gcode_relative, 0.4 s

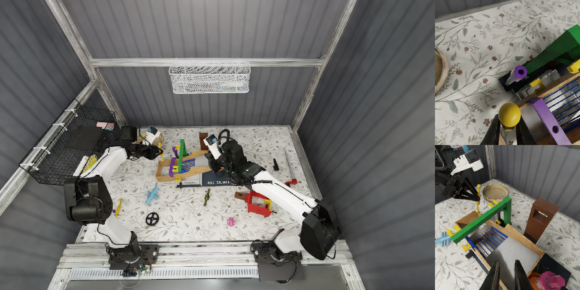R 340 -15 259, 64 64 -42, 70 -71 -1, 16. L 437 242 158, 49 -48 -73, -53 -83 19, 15. Camera -119 -55 894, 63 0 -78, -1 -100 -1

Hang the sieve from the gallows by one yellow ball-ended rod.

T1 G91 G1 X0.0 Y0.0 Z0.0 A0.0 B0.0 C0.0 S15.2
T2 G91 G1 X-2.6 Y-8.1 Z-6.6 A-1.0 B-4.4 C-2.2 S0.0
